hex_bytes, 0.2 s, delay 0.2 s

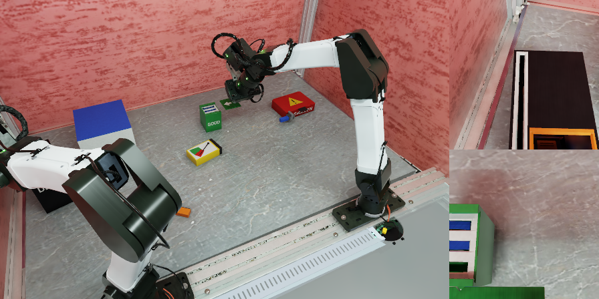R 31 565 885, -26 78 58, 92 1 40, 18. L -468 477 508, -50 52 70, 81 0 58, 40. Camera 701, -1 67 74, 100 1 0

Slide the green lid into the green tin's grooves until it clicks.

84385D9297F67E5809E05800800800800800800918
